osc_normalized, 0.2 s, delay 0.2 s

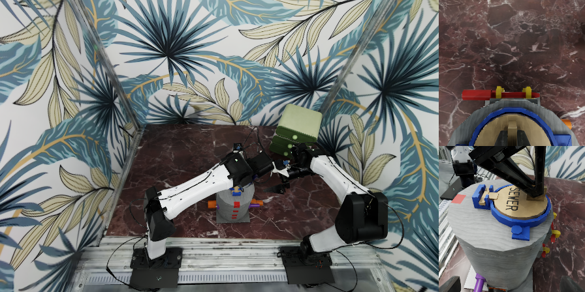R 247 -130 220, -10 92 -37, 99 13 5, 83. L 258 -13 247, 54 1 -84, 2 -100 0, 7. Camera -99 68 890, 61 -2 -79, -1 -100 2

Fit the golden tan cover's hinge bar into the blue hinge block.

[0.000, 0.000, 0.000, 0.000, 0.000, 0.000, -0.88, 0.005, 0.003, 0.000, 0.000, 0.000, 0.000, 0.89]
